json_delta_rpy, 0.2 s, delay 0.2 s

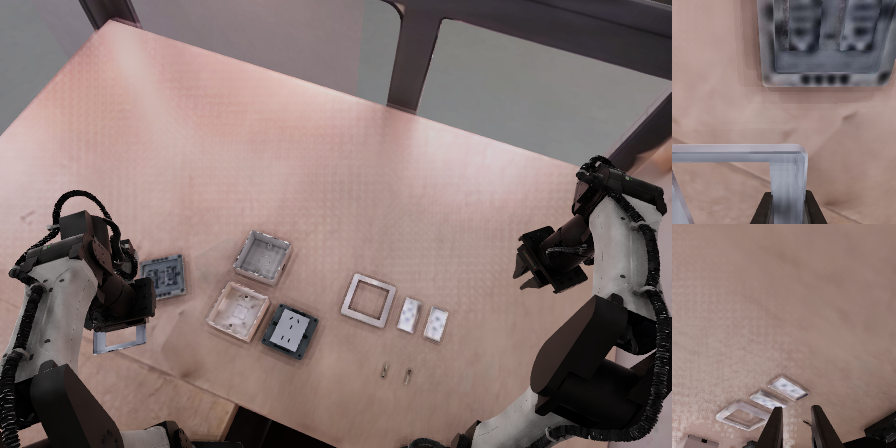R 294 -340 120, -8 19 -98, -91 -41 0, 18. L 223 323 72, -2 -1 -100, 25 -97 0, 17. Camera 21 -5 839, 46 -1 -89, 2 -100 2

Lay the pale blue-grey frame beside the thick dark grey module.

{"right": {"position": {"x": -0.1, "y": 0.4, "z": -0.2}}, "left": {"grip": 0.01}}
